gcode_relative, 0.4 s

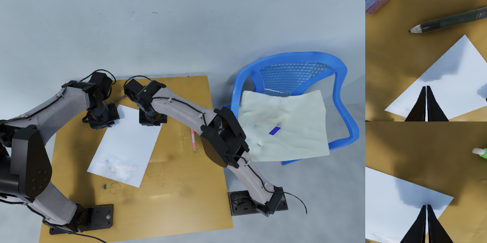R 336 57 13, 3 7 -100, -3 -100 -7, 5. L 336 228 27, -2 0 -100, 32 -95 -1, 3. Camera 59 -4 729, 36 -8 -93, -9 -99 5

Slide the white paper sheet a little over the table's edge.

T1 G91 G1 X0.0 Y0.0 Z0.0 A-0.1 B0.4 C0.0 S3.8
T2 G91 G1 X0.0 Y-0.2 Z-5.3 A0.0 B0.0 C0.0 S3.0
